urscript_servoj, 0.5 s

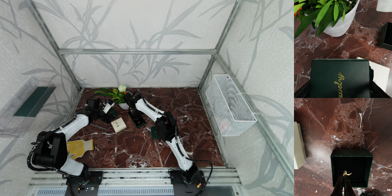R joints 41 137 124 -71 2 9, 375 13 68, 9 5 -99, 52 -85 1, 4. L joints -8 89 56 -19 15 25, 385 202 110, 53 -35 -77, -61 -79 -5, 85. Camera -115 -59 905, 63 -1 -77, -1 -100 0
servoj([0.7115, 2.3832, 2.1728, -1.2400, 0.0351, 0.1628]) # right
rq_move(245) # right
servoj([-0.1330, 1.5553, 0.9699, -0.3382, 0.2691, 0.4361]) # left
rq_move(27) # left

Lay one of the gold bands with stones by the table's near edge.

servoj([0.7109, 2.3597, 2.1989, -1.2770, 0.0326, 0.1625]) # right
rq_move(255) # right
rq_move(35) # left
